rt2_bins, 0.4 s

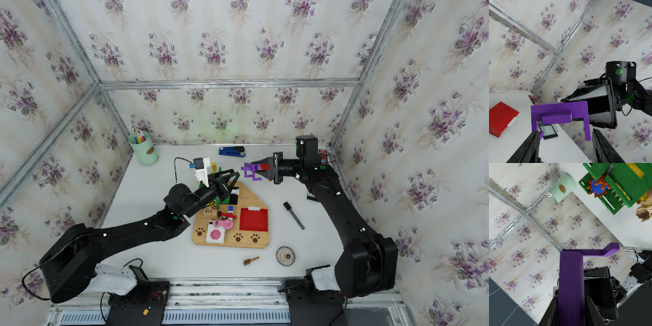R 326 -101 324, 28 91 -30, -70 -3 -71, 23. L 294 -26 326, 60 -78 17, -69 -40 60, 50. Camera -127 -60 887, 64 -1 -77, -1 -100 0

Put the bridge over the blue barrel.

0 128 128 128 128 128 127 255 128 128 128 128 128 128 111
